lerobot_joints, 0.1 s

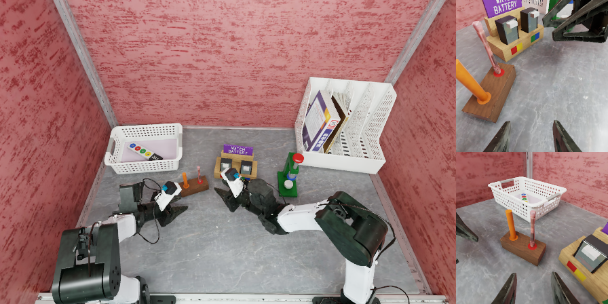R joints 46 111 51 43 -5 -1, 358 77 114, 61 74 -29, 77 -64 2, 40. L joints 8 83 27 8 54 42, 308 217 80, 51 -74 -45, -82 -57 0, 45. Camera -128 71 884, 64 -2 -77, 0 -100 2
{"right_j1.pos": 45.8, "right_j2.pos": 111.0, "right_j3.pos": 51.1, "right_j4.pos": 43.4, "right_j5.pos": -5.0, "right_j6.pos": -1.1, "right_grip.pos": 43, "left_j1.pos": 8.3, "left_j2.pos": 82.7, "left_j3.pos": 26.6, "left_j4.pos": 7.9, "left_j5.pos": 53.8, "left_j6.pos": 42.4, "left_grip.pos": 48}

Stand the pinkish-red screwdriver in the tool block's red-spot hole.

{"right_j1.pos": 45.8, "right_j2.pos": 110.7, "right_j3.pos": 51.4, "right_j4.pos": 43.5, "right_j5.pos": -5.0, "right_j6.pos": -1.1, "right_grip.pos": 43, "left_j1.pos": 8.3, "left_j2.pos": 82.7, "left_j3.pos": 26.6, "left_j4.pos": 7.9, "left_j5.pos": 53.8, "left_j6.pos": 42.4, "left_grip.pos": 48}
